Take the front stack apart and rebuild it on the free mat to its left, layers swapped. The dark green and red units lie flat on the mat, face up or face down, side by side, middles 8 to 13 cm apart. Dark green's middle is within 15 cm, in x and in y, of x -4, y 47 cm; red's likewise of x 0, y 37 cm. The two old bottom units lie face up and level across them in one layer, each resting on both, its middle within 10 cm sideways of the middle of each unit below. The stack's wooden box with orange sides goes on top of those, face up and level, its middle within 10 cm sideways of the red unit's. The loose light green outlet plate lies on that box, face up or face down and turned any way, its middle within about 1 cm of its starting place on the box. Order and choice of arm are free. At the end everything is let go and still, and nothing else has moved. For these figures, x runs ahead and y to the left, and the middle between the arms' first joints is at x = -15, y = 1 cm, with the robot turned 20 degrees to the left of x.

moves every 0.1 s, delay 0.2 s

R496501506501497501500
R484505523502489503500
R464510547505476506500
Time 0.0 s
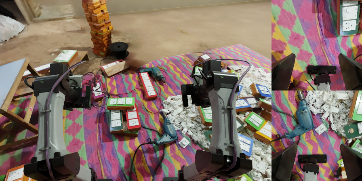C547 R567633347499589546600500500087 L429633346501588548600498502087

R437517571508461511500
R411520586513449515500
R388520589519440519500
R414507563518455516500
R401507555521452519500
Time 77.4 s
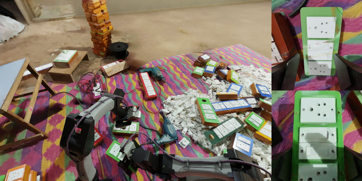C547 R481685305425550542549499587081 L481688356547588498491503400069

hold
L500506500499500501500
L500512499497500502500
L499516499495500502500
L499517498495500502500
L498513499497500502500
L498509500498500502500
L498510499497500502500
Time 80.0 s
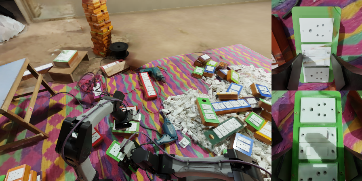C547 R481685305425550542549499587081 L481684351549587502490508401057

L474475490505492498490
L472486488499487499490
L472487487496483499490
L462484485496479499490
L456482484496478499490
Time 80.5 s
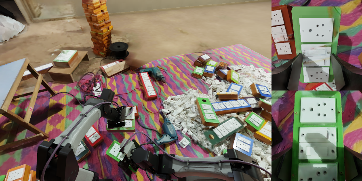C547 R481685305425550542549499587081 L474671348552583517501519402057

L463484485497482500490
L463488482496483500490
L462489480496483500490
L465489482497485500490
L464488481497484500490
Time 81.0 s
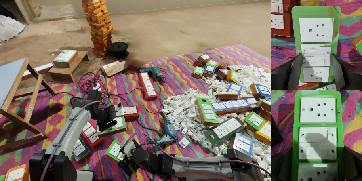C547 R481685305425550542549499587081 L459669344548584524526512404057

L463488479496484500490
L467488481496486500490
L466488480496484500490
L466486480496483500490
L464486482495480501490
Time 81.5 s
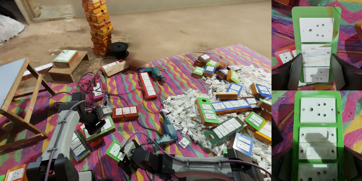C547 R481685305425550542549499587081 L445669340543586527546505411057

L467485483495479501490
L470489486497484502490
L472493487498489503490
L475496488499494503490
L479498489499497503490
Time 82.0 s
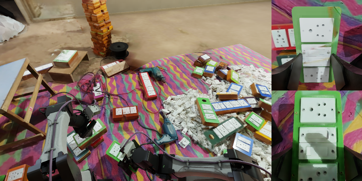C547 R481685305425550542549499587081 L432669334538588530567497426057

L483499490499500503490
L489501491499501503490
L494503492499502503490
L497505492
L496506493
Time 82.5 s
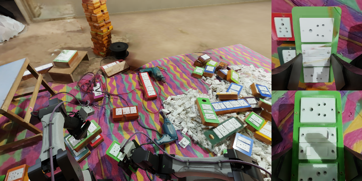C547 R481685305425550542549499587081 L425670333535588532571497430057

L494505496501501503490
L493503499502501504490
L492500500503500504490
L492497501503500504490
L492496501503500504490
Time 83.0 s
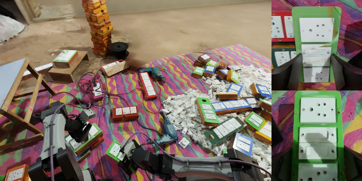C547 R481685305425550542549499587081 L427674330537588528570493429057

L492495500503500504490
L493495500503500504490
L493495500503500504490
L493495500503500504490
L493495500503500504490
L493495500502500504490
L493495499502500504490
L493495499502500504490
L493495500502500504490
L493495499502500504490
L492502499503500502490
L490508499504500500490
L489512499505499498490
L491511502506500498490
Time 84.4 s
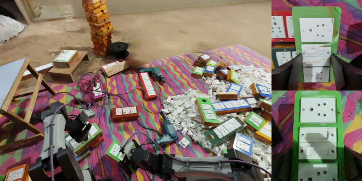C547 R481685305425550542549499587081 L426675331537588529571493430057

L494507505507501499490
L496504506506502500490
L496503506506502501490
L496505505505501501490
L496506503504501501490
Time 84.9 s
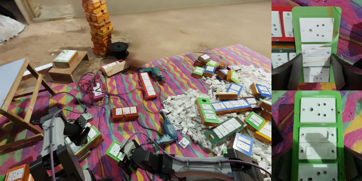C547 R481685305425550542549499587081 L424680330539587531572492431057

L496508503504501501490
L497508502503501501514
L497508502503501501514
L496507502502501501512
L495508502
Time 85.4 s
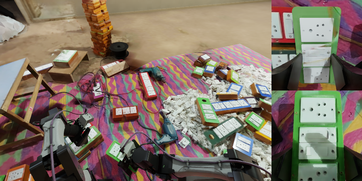C547 R481685305425550542549499587081 L424681330540586532572493431062

L495508502
L495508502
L495508502
L495496502
L495485502
L500469509
L506454516502501502500
L518460521502506502500
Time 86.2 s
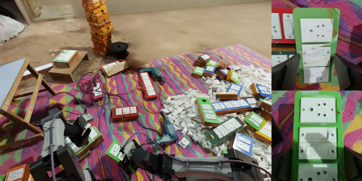C547 R481685305425550542549499587081 L424680331540586533572493431069

L529477521500509501500
L527492514497509500500
L524496518498508501500
L521494526502507503500
L522493533504508504500
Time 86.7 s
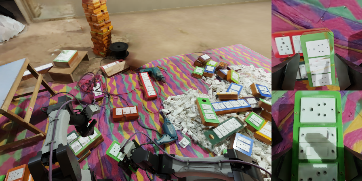C547 R481685305425550542549499587081 L434672340544585530562496422069

L514492529505506505500
L511492532506505505500
L513493534507505506500
L518494540508507506500
L513493533507506505500
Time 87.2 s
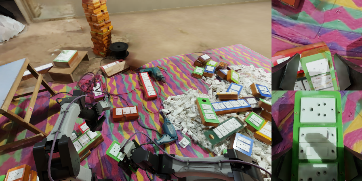C547 R481685305425550542549499587081 L445673347548585522551494415069

L512493535508505505500
L514492537508506505500
L520493542508508506500
L515493534507506505500
L514493534507506505500
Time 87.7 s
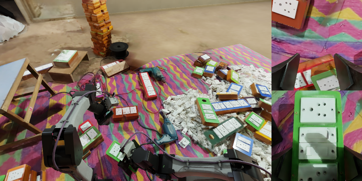C547 R481685305425550542549499587081 L455675358549585519541497409069

L515493535508506505500
L520493542508508505500
L516494532507507504500
L515495533508509504500
L516495534508512505500
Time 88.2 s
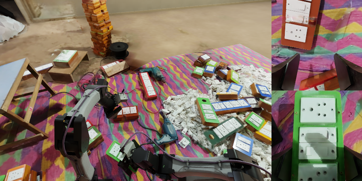C547 R481685305425550542549499587081 L465676369550585516530500405069

L519495538509514505500
L520501532506512505500
L515505523502508505500
L509505519500505505500
L505504516500503505500
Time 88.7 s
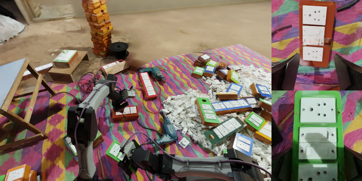C547 R481685305425550542549499587081 L476678381551585514517507402069

L503503512500503505500
L499499506500502505500
L496500503500501505500
L494502501499501505500
L493504502499501505500
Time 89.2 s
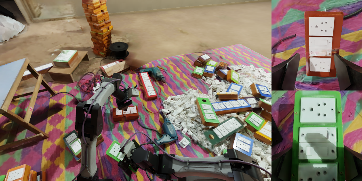C547 R481685305425550542549499587081 L480681386551585511513505401069

L493506502498501505500
L494506502499501505500
L494505502499501504500
L494501502500501504500
L494499502501501504500
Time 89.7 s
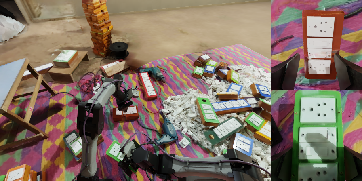C547 R481685305425550542549499587081 L480685386550586508513502401069

L494498502501501504500
L494497502501501504500
L494497502501501504500
L494497502501501504500
L494497502501501504500
L494497502501501504500
L495497502501501503500
L496498501
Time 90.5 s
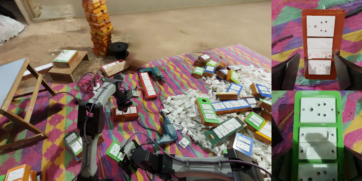C547 R481685305425550542549499587081 L480685386549587508513502401069

L497500500
L498500500
hold
hold
hold
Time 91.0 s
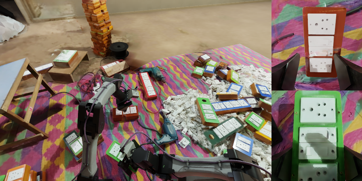C547 R481685305425550542549499587081 L479685387547588508512503401069

L499503500501500502500
L499506500503500503500
L500506500502500503500
L500505499
L501499503503500500500
L500499503503500500500
L500499503503500499500
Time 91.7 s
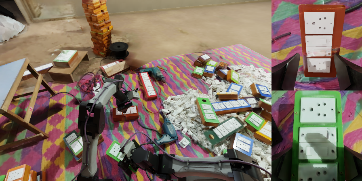C547 R481685305425550542549499587081 L479687385545589507512502401069

L500499503503500499500
L500499503503500499500
L500499503503500499500
L500499503503500499500
L501498503
L501496503
L501494502
L501494501
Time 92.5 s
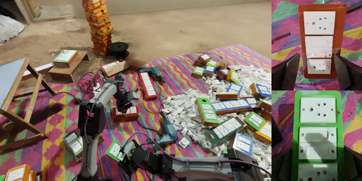C547 R481685305425550542549499587081 L478688386545589507511502401069

L500494501
L500493501
L500493501
L501500499500500500500
L501506497499500500500
L500509497498499501500
L500511497
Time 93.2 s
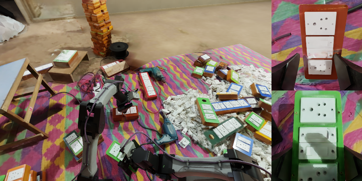C547 R481685305425550542549499587081 L479688386545589507511503401069

L500511499497499501500
L500513498497499501500
L500516498496499501500
L500520497494499502500
L500524496493499502500
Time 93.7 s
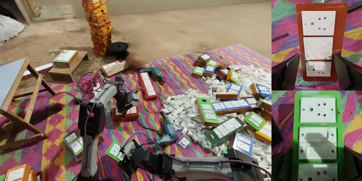C547 R481685305425550542549499587081 L478690385544589507511502401069

L499526496493499502500
L500516497496499501500
L500510498497499501500
L500510498497499501460
L500511498497499501460
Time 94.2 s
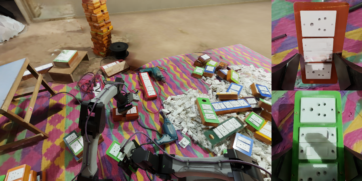C547 R481685305425550542549499587081 L478692385544590505511500401069

L500511500498500501460
L500511500497500501460
L500511500497500501460
L500500501500499500490
L501489503503499499490
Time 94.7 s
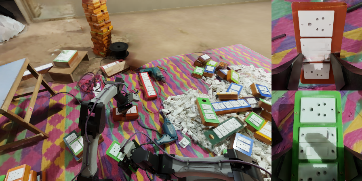C547 R481685305425550542549499587081 L478692385544590505512500401057

L501467506507499498490
L501445508512499496490
L501422506518499495490
L502426507518499495490
L502417503520500494490
L495420496520500494490
L488419489520500493490
L476431482517495495490
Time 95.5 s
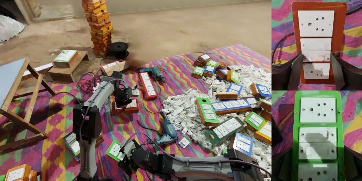C547 R481685305425550542549499587081 L479674386547586518512515402057

L467448478512491496490
L467467480507490497490
L467481483505489498490
L465486484504487498490
L461485482504486499490
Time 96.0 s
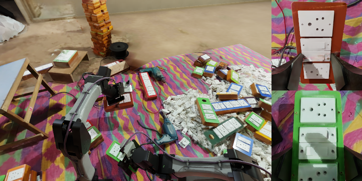C547 R481685305425550542549499587081 L468656378548581534519528406057

L470481491507489499490
L470480491508489499490
L468483489507489499490
L462485486506487500490
L470484492507490500490
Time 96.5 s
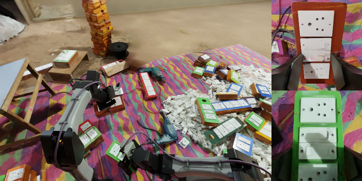C547 R481685305425550542549499587081 L455656370542582539531527409057

L471484490507491500490
L469486487506490500490
L462487483505489500490
L471486488506492500490
L473486486505493501490
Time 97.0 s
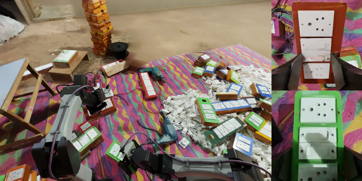C547 R481685305425550542549499587081 L441655364535582545544528415057

L472489482504493500490
L465490478503491500490
L474490482503493500490
L477491483504493500490
L475494482504491500490
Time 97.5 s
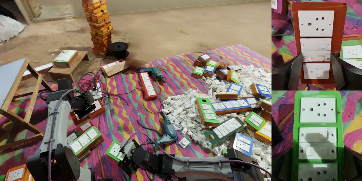C547 R481685305425550542549499587081 L426654358526582551556530423057

L468495479504488500490
L465500482501490498490
L467507486498494496490
L472512489496497495490
L483521497493500492490
